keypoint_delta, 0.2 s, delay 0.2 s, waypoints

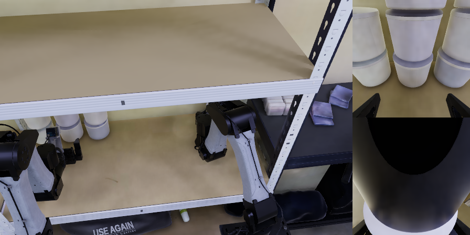R 164 838 869, 36 11 93, 93 -2 -36, 87. L -409 809 688, -12 24 96, 99 0 12, 94. Camera 880, 0 70 71, 100 0 0

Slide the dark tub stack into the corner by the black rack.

R531498503536505495508503485 L501500500498500501498501499
